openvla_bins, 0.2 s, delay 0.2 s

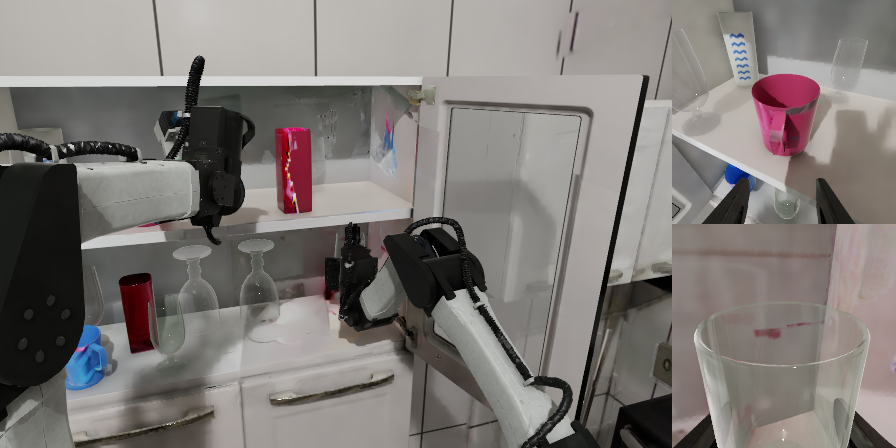R 33 86 1067, -1 -34 94, 100 0 1, 70. L -258 -44 691, -65 -3 76, 75 -21 63, 46. Camera 528, 0 -95 -31

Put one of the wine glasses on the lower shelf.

127 127 128 128 128 128 79 128 128 128 128 128 128 125
